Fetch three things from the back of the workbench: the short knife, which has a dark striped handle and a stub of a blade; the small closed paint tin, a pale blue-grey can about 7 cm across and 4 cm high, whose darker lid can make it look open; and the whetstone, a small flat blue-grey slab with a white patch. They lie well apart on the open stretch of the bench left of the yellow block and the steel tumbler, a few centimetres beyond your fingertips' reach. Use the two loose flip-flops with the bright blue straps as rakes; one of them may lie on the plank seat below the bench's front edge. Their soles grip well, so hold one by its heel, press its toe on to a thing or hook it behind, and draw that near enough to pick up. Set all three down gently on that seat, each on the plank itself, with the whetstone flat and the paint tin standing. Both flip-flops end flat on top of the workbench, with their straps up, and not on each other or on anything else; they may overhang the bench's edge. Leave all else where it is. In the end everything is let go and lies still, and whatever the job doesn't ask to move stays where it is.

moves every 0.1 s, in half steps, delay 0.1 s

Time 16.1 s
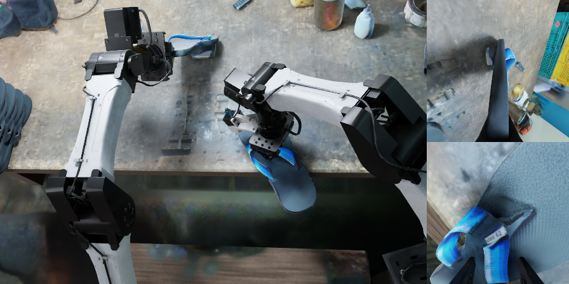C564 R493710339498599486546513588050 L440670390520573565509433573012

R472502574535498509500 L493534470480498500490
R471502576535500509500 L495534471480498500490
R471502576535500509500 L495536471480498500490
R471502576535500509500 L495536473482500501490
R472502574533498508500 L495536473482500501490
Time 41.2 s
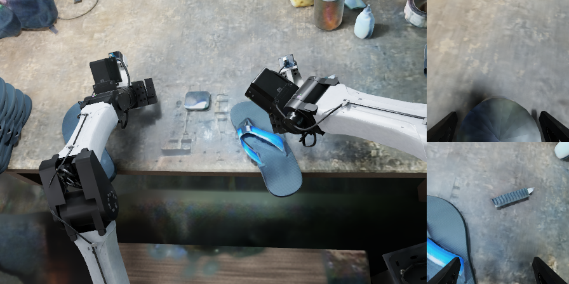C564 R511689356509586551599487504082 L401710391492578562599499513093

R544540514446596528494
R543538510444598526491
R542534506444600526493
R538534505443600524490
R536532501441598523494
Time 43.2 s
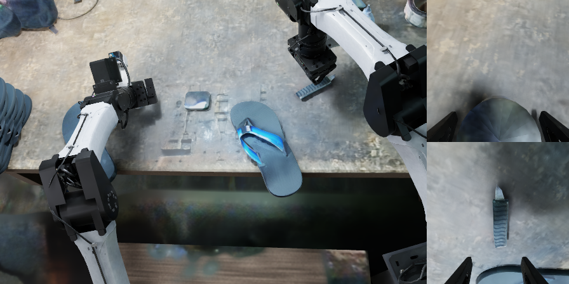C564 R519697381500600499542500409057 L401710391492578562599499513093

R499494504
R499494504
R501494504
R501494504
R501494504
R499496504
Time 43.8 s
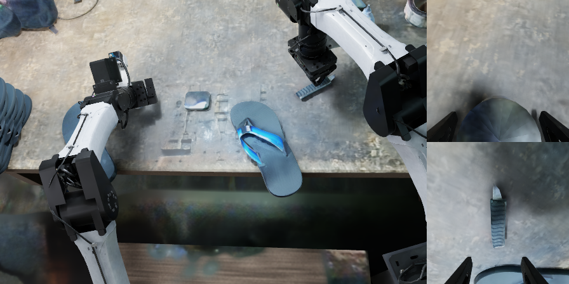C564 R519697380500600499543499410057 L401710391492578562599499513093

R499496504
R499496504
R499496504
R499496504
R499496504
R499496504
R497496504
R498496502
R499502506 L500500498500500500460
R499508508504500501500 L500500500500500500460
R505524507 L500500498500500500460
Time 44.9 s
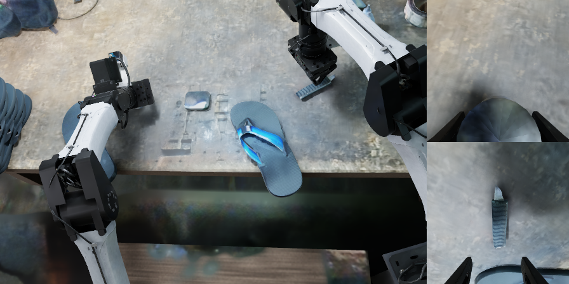C564 R519697381499600499543500410057 L401710391492578562599499513070

R511540504504500501500 L500500498500500500460
R514552501 L501494496498500500460
R509548506506500501500 L501486494496500499460
R502542511507500503500 L501464492
R499540508508498501500 L502442490
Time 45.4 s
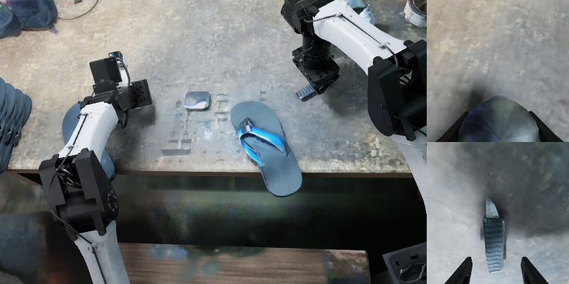C564 R521708380500600497542498409056 L401710391492579561599499513064

R499530504506500501500 L503404486
R500518502 L503366484
R500506502 L522338461512506500490
R502506498 L540312440520512502490
R502504498 L576332413524522502490
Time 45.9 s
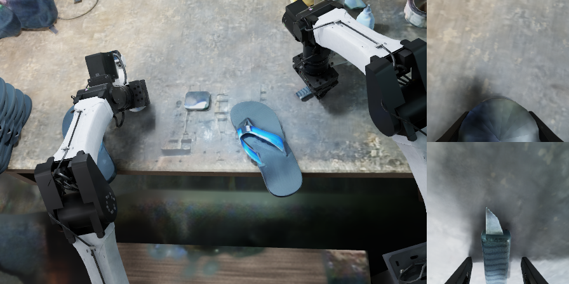C564 R521713380499600499543500410056 L402704385493584554599499513064

R502504498 L608372402522532502490
R502504498 L630422396518540499490
R503504494 L635454397514542499490
R505504493 L629458398515542497490
R505504493 L624448401519540497490
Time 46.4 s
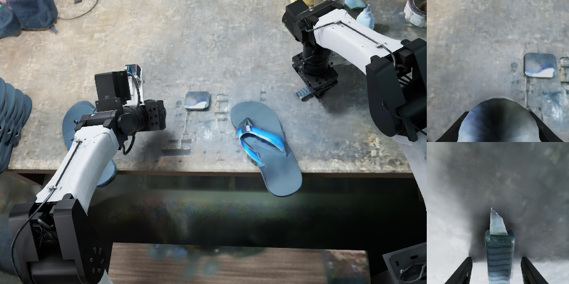C564 R521714381498600501543502410056 L424692360504583555600500494064

R505504493 L624438405521540496490
R505504493 L626438406523540496490
R503504493 L626446402520540494490
R503504493 L625458397518538493490
R503504494 L624464395515536495490
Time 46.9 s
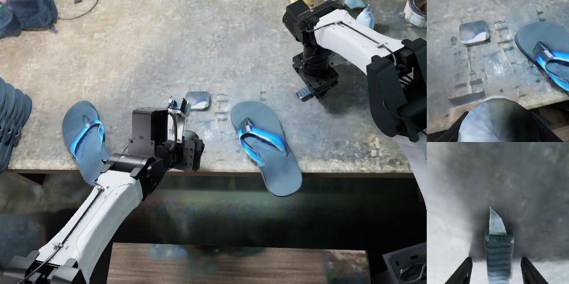C564 R521714381498600502543502410056 L449690337518582554595500468064

R505504495 L622466395514536492490
R505504495 L619466396514532492490
R503504494 L615466398512530492490
R503502494 L615468398512528492490
R503504494 L615470398512526490490
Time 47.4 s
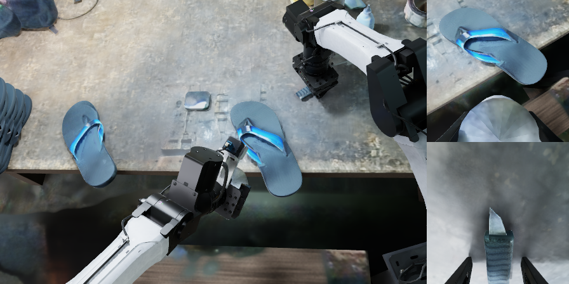C564 R521714381498600501543502410056 L475689312534582547581500441064

R503502496 L615478398510526490490
R503502496 L617484400510528488490
R501502496 L617502408511528484490
R501502496 L618522414511530484490
L606562426509530485490
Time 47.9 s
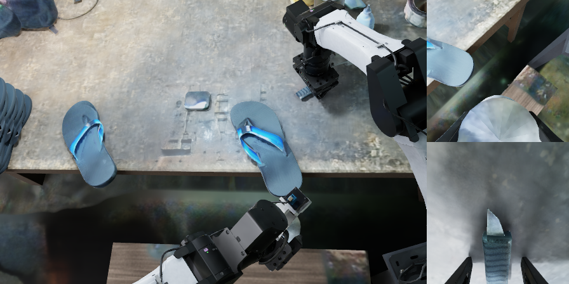C564 R521714381499600501543502410056 L500690288548580537562500421064

L598584435509530483490
L582602456510526481490
L573606469510526478490
L567606480508524477490
L565606482509526475490
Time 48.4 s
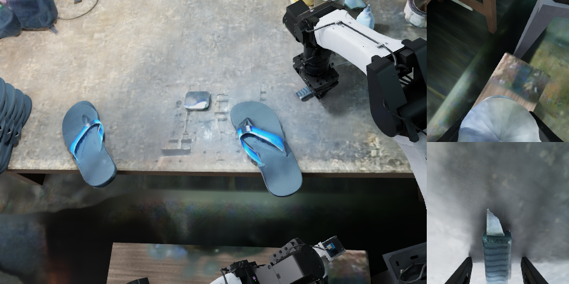C564 R521714381499600501543501410056 L512718274550582526545501411064

L560594485509524475490
L554584486508520477490
L544556492508514479490
L541536498506510481490
L542508506506508481490
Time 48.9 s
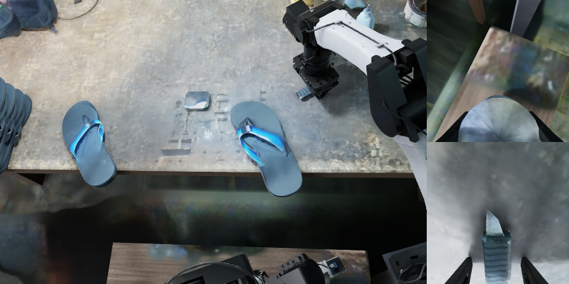C564 R522714381499600501543501410056 L513746269551583520536500407064

L539494507506506481490
L531484506505504483490
L524482502505504487490
L520480502502504488490
L518480501502504490490
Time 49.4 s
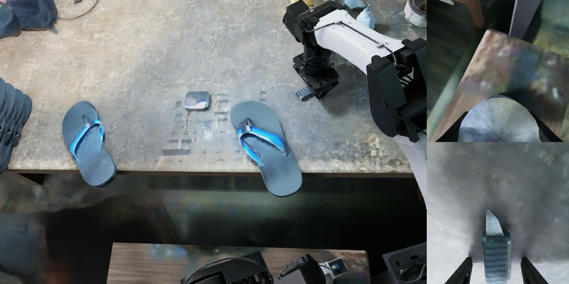C564 R522714381499600501542501409056 L516749270555581521535500406064

L516482501502504490490
L516482501502504490490
L514484501501502492490
L510488502
L506490501
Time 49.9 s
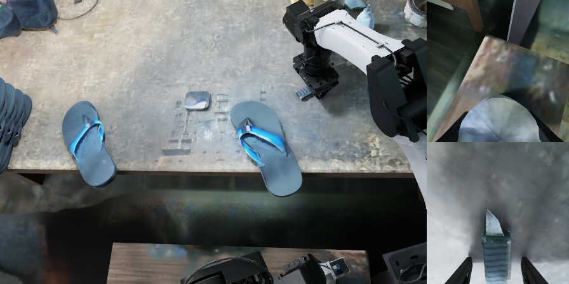C564 R522714381499600501542501409056 L517748270558579521534500406064

L504492501
L502492500
L502492500
L502494500
L502494500
L502494500
L502494502
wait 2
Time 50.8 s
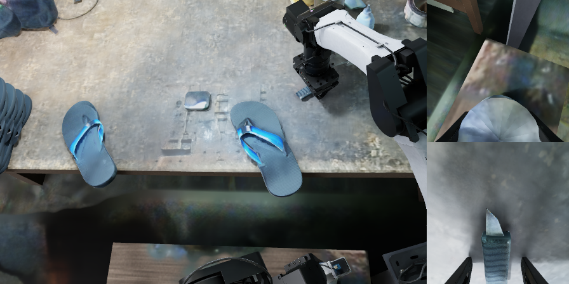C564 R522714381499600501542501409056 L518747270559578521534500406064

L496502499
L496502499
hold
hold
L500506500
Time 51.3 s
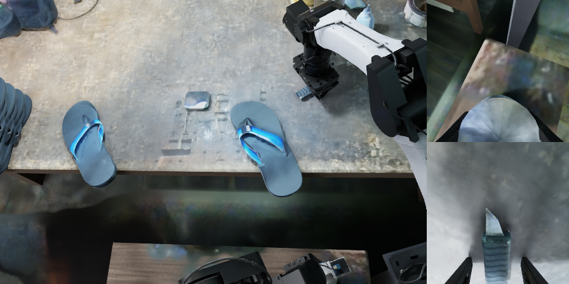C564 R522714381499600501542501409056 L518747270559578521534500406064

L500512500
L500514500
L500520500
L500528500
L498528500
L496534499
L496534499
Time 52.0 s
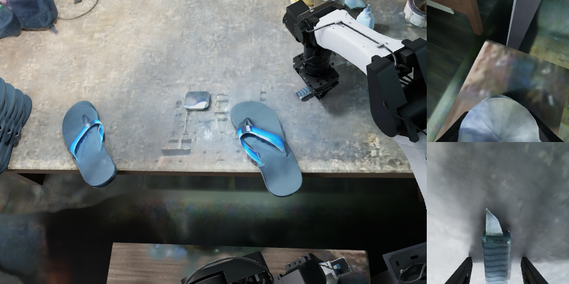C564 R522714381499600501542501409056 L518747270560578521534500406064

L498532500
L498534500
L498534500
L498530500
L496532499
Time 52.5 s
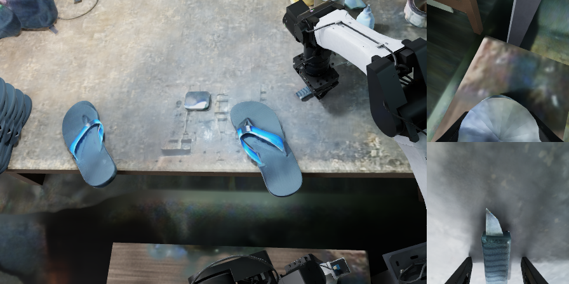C564 R522714381499600501542501409056 L518750270559578521534500406064

L496534499
L496532499
L494528499
L494524499
L496522499
